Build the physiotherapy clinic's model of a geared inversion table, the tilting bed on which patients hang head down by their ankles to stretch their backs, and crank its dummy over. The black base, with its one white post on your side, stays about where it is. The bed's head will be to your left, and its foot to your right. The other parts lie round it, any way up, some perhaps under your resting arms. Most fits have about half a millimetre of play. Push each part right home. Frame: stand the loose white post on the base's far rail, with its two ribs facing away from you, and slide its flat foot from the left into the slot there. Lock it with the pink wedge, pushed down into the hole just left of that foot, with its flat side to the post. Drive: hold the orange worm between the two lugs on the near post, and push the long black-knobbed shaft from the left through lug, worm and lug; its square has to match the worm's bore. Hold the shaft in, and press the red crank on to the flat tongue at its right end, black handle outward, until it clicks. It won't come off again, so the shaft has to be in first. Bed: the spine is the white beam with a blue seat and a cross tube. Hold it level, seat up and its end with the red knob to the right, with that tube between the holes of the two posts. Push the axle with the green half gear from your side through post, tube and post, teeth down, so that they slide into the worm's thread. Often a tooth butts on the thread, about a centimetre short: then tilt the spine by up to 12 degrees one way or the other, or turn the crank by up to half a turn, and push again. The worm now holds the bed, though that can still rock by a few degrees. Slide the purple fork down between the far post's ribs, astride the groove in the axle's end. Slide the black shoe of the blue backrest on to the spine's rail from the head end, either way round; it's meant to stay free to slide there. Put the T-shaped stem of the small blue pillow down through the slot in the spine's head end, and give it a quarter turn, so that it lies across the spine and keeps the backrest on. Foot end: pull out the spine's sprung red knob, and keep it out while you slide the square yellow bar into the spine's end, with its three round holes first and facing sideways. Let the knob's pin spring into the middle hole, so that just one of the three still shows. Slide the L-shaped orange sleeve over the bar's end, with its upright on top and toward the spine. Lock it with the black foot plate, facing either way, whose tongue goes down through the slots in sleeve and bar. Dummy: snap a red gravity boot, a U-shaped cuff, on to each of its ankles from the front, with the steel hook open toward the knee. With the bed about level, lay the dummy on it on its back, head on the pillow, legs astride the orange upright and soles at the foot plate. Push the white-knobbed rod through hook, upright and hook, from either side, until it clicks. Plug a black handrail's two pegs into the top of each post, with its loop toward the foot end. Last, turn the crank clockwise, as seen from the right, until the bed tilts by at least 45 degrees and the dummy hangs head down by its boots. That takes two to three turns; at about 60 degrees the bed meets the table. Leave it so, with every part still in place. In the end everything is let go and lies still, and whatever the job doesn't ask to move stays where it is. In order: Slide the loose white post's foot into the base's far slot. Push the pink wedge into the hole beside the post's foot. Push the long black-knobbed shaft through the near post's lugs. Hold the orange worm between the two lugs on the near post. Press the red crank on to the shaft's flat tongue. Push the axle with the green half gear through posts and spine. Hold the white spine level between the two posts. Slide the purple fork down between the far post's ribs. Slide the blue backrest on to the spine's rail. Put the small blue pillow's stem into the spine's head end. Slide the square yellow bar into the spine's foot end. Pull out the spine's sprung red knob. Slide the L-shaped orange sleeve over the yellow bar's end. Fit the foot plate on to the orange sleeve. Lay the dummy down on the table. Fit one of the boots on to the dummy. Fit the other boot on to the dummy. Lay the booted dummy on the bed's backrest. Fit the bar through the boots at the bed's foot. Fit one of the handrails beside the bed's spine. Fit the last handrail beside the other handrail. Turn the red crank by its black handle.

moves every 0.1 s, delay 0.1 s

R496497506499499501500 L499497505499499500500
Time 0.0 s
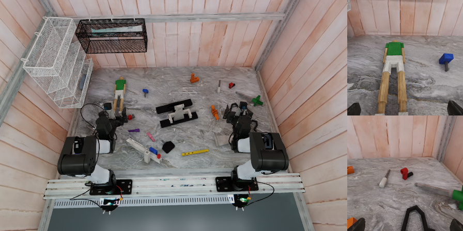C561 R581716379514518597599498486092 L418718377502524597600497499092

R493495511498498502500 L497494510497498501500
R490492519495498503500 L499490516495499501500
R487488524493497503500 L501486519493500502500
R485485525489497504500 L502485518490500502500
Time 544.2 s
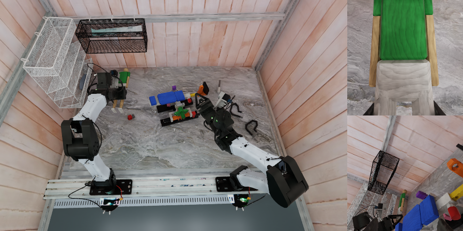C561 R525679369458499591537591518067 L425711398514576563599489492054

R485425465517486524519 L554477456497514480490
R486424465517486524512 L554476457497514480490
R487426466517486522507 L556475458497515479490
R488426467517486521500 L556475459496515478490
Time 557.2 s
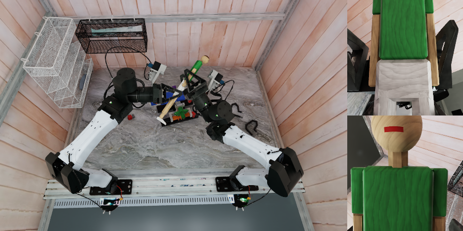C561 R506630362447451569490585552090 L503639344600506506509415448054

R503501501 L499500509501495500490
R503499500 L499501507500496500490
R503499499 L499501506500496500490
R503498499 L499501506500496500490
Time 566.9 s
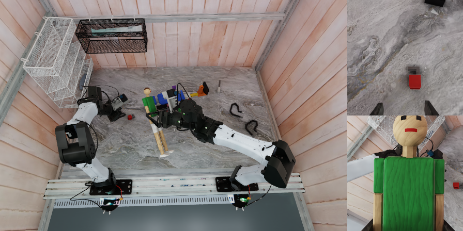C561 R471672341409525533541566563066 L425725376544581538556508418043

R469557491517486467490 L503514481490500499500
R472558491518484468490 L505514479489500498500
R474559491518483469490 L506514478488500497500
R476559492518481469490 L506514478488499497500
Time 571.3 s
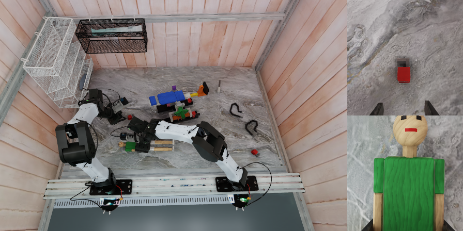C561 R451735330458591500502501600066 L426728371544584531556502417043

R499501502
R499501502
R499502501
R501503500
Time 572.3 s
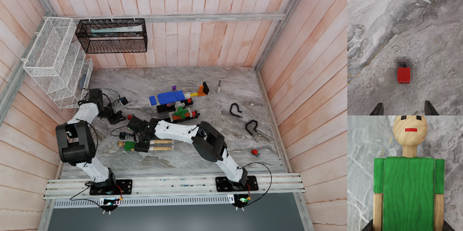C561 R450734330457590501501500600066 L426729371544584531556500417043

R506530498 L512520505
R506531497497499500490 L509517506
R505531498 L508518505502499501500
R503524499 L507520505
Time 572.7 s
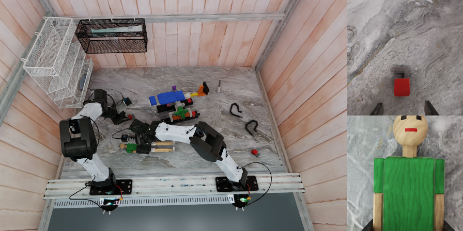C561 R451741330458591500500500600066 L429734373546584529556498417043

R501518499 L507520504
R502517498 L504515504
R503518497 L502509502501500503500
R503518497 L500506500501500503500
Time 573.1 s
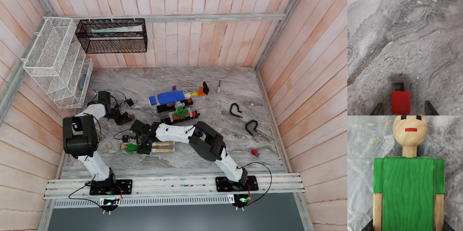C561 R451742330457590500500500600066 L432738374546584529556498417043

R503518497 L499505499501500503500
R503518497 L496502499501499503500
R503518497 L493499500502499503500
R500510496499500501490 L493499499502500503500
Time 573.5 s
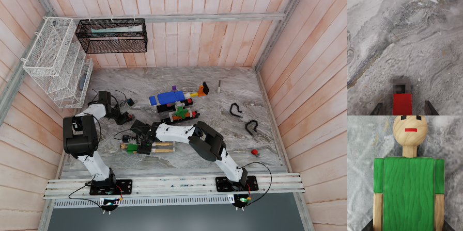C561 R451743330457590500500500600066 L432738375546583530556499417043

R497502495500499502490 L494499499502500503500
R498503495 L495499499502500503500
R498503496 L495499499502500503500
R499503498 L495499499502500503500
R499503498 L495499499502500503500
R499503498 L495499499502500503500
R499503498 L495499499502500503500
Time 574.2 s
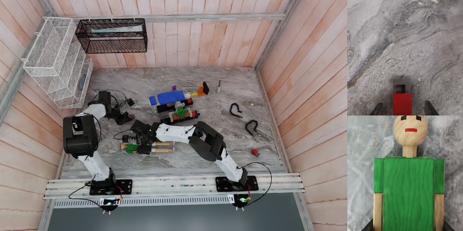C561 R451743330456590500500500600066 L432738375546584530556499417043

R499503498 L496498499502500503500
R499503498 L498497501
R499503498 L499497501
R499503498 L499498501
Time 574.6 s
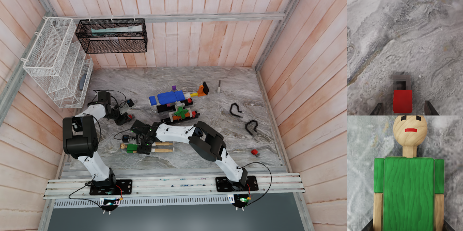C561 R451743330456590501500499600066 L431739374544584530556500417043

R499503498 L499498501
R499503498 L500498501
R499503498 L500498501
R499503498 L500498501
R499503498 L500498500
R500503498 L500498500
R499503498 L500498500
R500503498 L500498501
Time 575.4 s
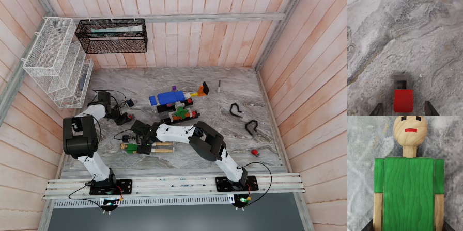C561 R451743330456590501500499600066 L431739374544585531556501417043

R500503498 L500498501
R501502500499500499490
R502500501
R501500502 L500498500501500500460
R500499501500500500490 L500499500501500500460
R499499499500499500523 L500499500500500500480
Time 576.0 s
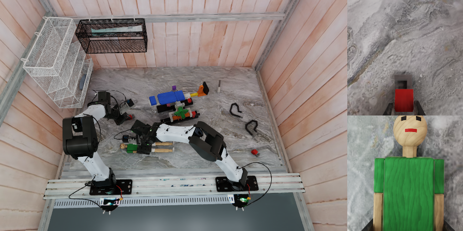C561 R450743330456590501500499600066 L431738374544584531556502417020

R499499499500499500523 L500500500500500500483
R500499500500499500521 L500500501500500500483
R502500498 L500500501500500500483
R504501497
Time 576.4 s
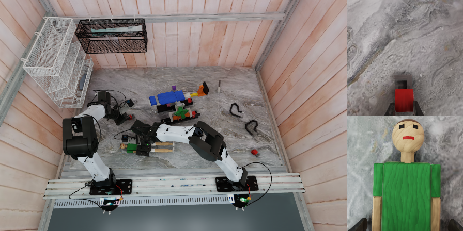C561 R449742331454589502500498600088 L431738374543584531556502417018

R504502497499500497500
R505502497498500497500
R505502498498500497500
R505502498498500497500
R505502497498500497500
R505502497498500497500
R505502497499500497500
R505502497498500497500
R505502497498500497500
R505502498498500497500
R505502497499500497500
R505502497499500497500
R505502497498500497500
R505502498498500497500
R505502498498500497500
R505502497498500497500
R505502497499500497500
R505502497499500497500
R512495498498501496500 L500489499500501499490
R519488500497501494500 L499478499501501498490
R527476498497502493500 L498464497502501498490
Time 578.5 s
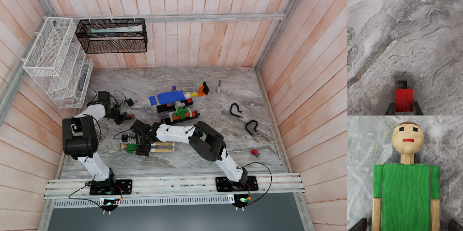C561 R449742331454589502500498600088 L430737375543584531556502417018

R532463496497502493500 L497454493502502498490
R547458491497505491500 L513443492508507495490
R562461485497508488500 L530438491513511493490
R578472479496510484500 L540436491518514491490
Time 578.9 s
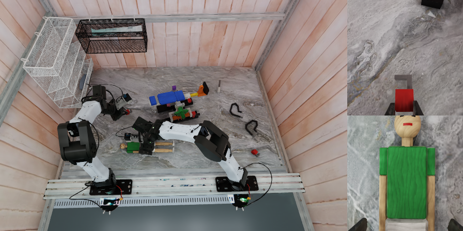C561 R457735330458591501501500600088 L430723376544582536554507416018

R585480478496511481500 L545433493522516490490
R588484478496512480495 L545433493523516488490
R587483479497513480495 L543432492523515487490
R588483478498513482495 L545437490523516486490
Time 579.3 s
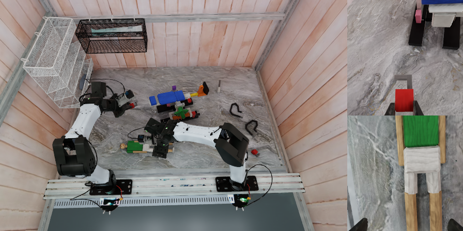C561 R478730323470596500509502600085 L441704374556570545544521413018

R588483478498513482500 L547440487523517486490
R589485477499513483495 L550443487524519485490
R588486478499514484500 L551446487525521484490
R586488478500514486495 L550458491524521485490
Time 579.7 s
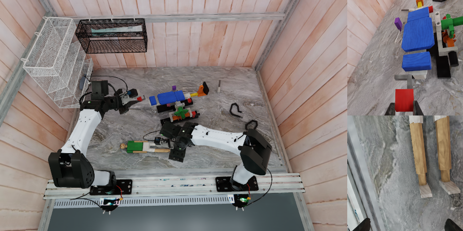C561 R501725317481598502519502598080 L455686371571551549532538413018

R582488479501514489500 L548467495522521486490
R573487482502514493494 L542476496522520489490
R565487485503514496495 L537480498522518491490
R544480493504515506491 L530489498519515493490
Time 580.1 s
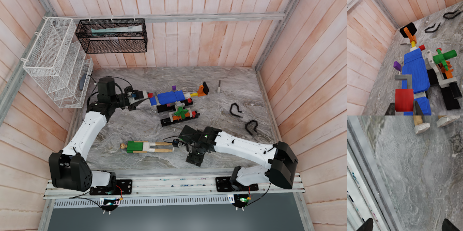C561 R521721312485599506531499595073 L469677369585532542520553418018

R527474498505515515493 L525493498516513494490
R505457510508514524491 L514495498511508496490
R489443518510512529494 L505495498506504498490
R478434523511509531492 L501498498503502499490
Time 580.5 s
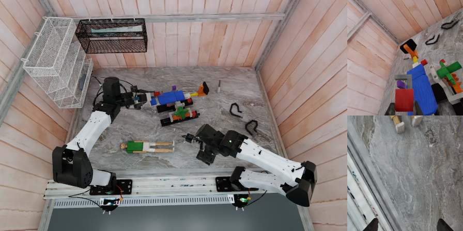C561 R527712314468593518544497590062 L475674370590523536515563424018

R471427526512506532495 L501500498
R470427527511504530493 L501500498
R470428526510503528500 L501500498
R471426526510501527494
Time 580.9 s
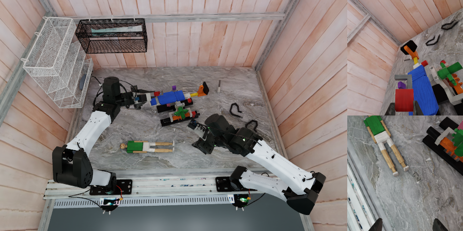C561 R519692323444576532550501587053 L475674369591522536514564424018

R472424525510500527500
R474422524510499527495
R475420523510498526500
R476420524510497526500
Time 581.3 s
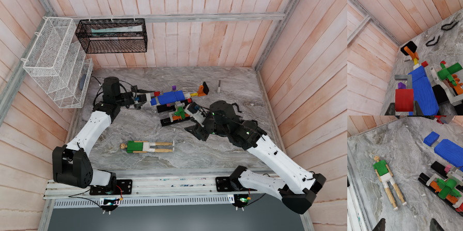C561 R510672332427557539550505587047 L475674369591522535514564425018

R476421525509496526500
R475426529506494525500
R473429532504492525500
R470447538497491523500
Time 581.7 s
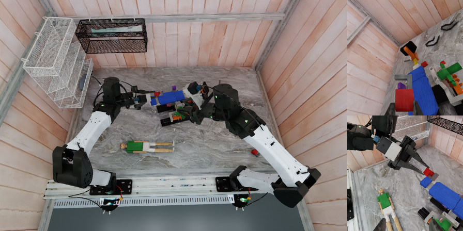C561 R502652343415535540546509589047 L475674369591521535514564425018

R469464540491489521500
R472493540481489516500
R475513538474489513500
R481532529469490509500
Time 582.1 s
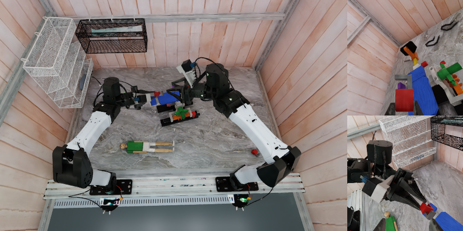C561 R492649360408525530536526589047 L475674369591521535514564425018

R486542521467492506500
R491538512469493504500
R495535506472495503500
R498528502476496502500
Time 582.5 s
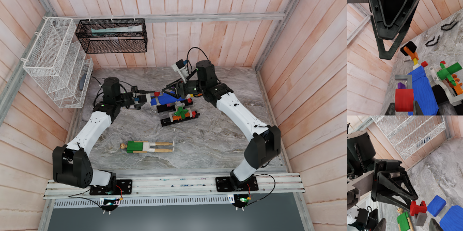C561 R487665369405529515529555578047 L475674369591521535514564425018

R500524500479498501500
R501512496486499500500
R501503493492500500500
R502498493496500500500
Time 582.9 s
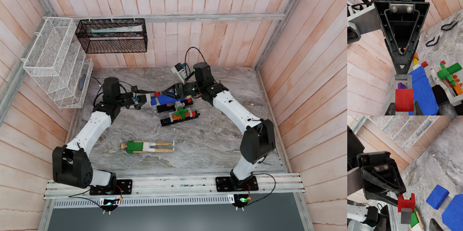C561 R486672370405530508527568569047 L475674369591521535514564425018

R502498493497500500500
R502496494
R502495494
R502494495
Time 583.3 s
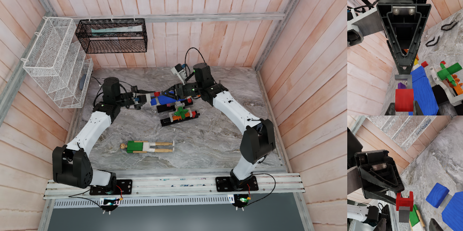C561 R486673370405530508528569567047 L475674369591521535514564425018

R502494495
R502494495
R502494494
R502494494
R502494495
R502494495
R502494495
R502494495
R494495497
R485496500501500501500
R482496501
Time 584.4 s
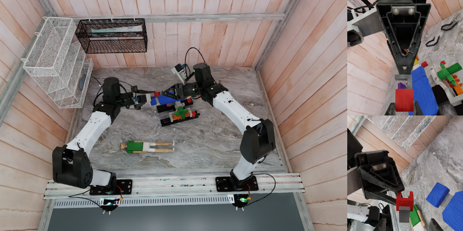C561 R486673369405530508527570566047 L475674369591521535514564425018

R480495503
R480498506501502500500
R481501509501504500500
R486502509501504500500
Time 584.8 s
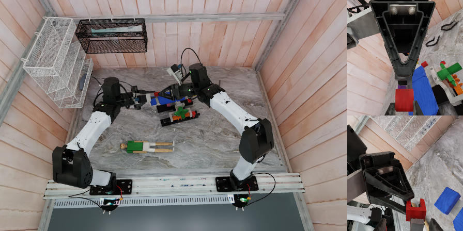C561 R481672368405529507526570567047 L475674369591521535514564425018

R491501508501503500500
R497505508500503499500
R500510508499502498500
R500511508499502498500
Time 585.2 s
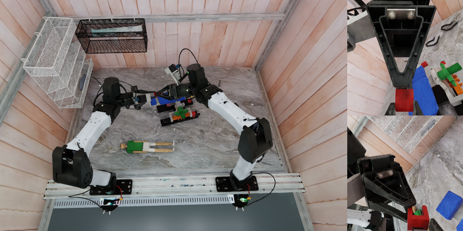C561 R479672368405529508526570567047 L475674369591521535514564425018

R499510507499502498500
R498510506
R498510506
R499510506499502498500
R499510506499502498500
R499509506
R499508505
R499508505
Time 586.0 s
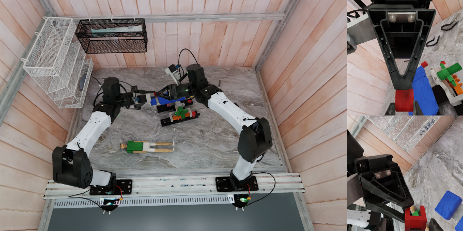C561 R479672369405529508527570566047 L475674369591521535514564425018

R499507505
R499507505
R499507504
R499507504
R499507504
R499507505
R500507505
R500506504
R500504503
R499504503
R499504503
R499504503
R500504503
R500504503
R500503502
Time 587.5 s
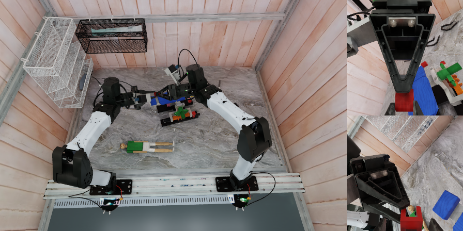C561 R479673369405530509528570566047 L475674369591521535514564425018

R499503502
R499503502
R500503502
R500502502
R500502502
R499502501
R499502501
R500502501
R500502502
R500502502
R500502501500500499460
R500502501500500499460
R500502501500500500475
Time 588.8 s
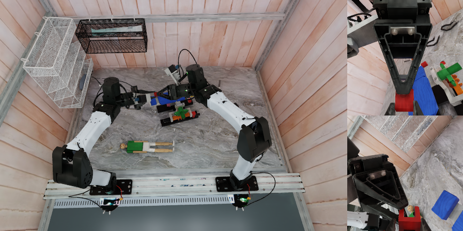C561 R479674370405530509529570566024 L475674369591521535514564425018

R499501501500500500479
R499501500500500500479
R499501500500500500479
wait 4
L503500499
L505499498500502500490
L503499500500501500490
L501499501
L501499501500500500517
L502499501500500500517
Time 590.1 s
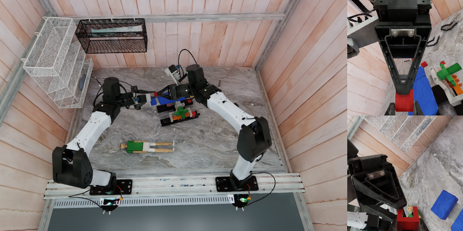C561 R479674370405530509529570566022 L475674369591521535514564425019

L502499501500500500515
hold
hold
hold
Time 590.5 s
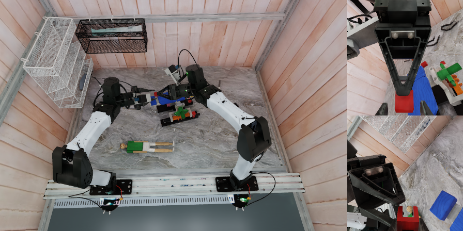C561 R479674370405530510529570566022 L475674369591521535514564425034

L492499497
L483500493499501501500
L474497487
L468494482
L485503468498501507500
L505515455496500513500
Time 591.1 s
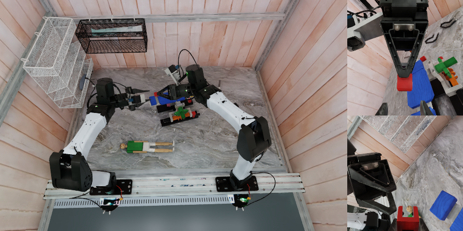C561 R479674370405530510529570566022 L468673367590523537515564424034

L515535448492499519500
L513552449490498524500
R500496492503499497490 L502567459489495527500
R499493484507498494490 L496574464489495529500
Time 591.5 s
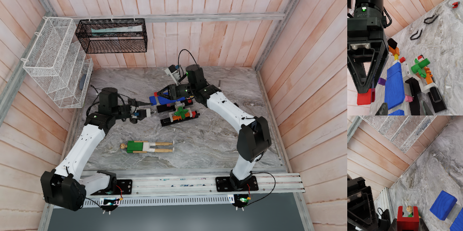C561 R479674370405531510529570565022 L474679350586538534503562422034

R499501475510496487490 L492576467490495529500
R499505466512494482490 L490573468493496529500
R502512460515491477490 L487571469494496528500
R507520457516488473490 L484568470495496528500
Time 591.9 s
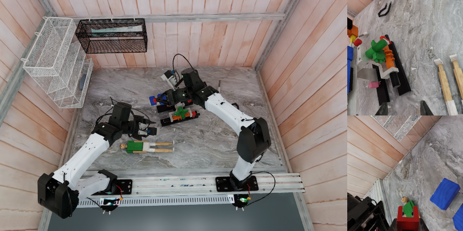C561 R478680364410543507535563569022 L474700338572563529488552416034

R510534457515485469490 L482563473499496526500
R513546458513483467490 L482560475502495524500
R516549460511481466490 L480554476505495522500
R519550463510479466490 L480548479507494519500
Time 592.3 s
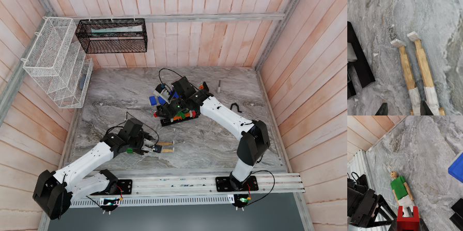C561 R478691350425566501539544581022 L471721326553581526474544414034

R520551468510478465490 L481536484509493514500
R522551470509477465490 L483528488511491509500
R524549473509476466490 L488517493510491504500
R526546476509475466490 L491511497509491500500
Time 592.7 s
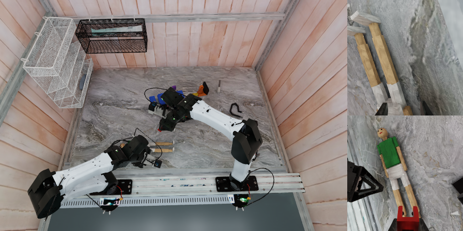C561 R482707340450586494532525591022 L466733317539586532468546417034

R526541482509476468490 L496504503506492498500
R525537486508477470490 L500500505503495498500
R524530490508480473490 L502499505502496498500
R523525493507482475490 L502499504
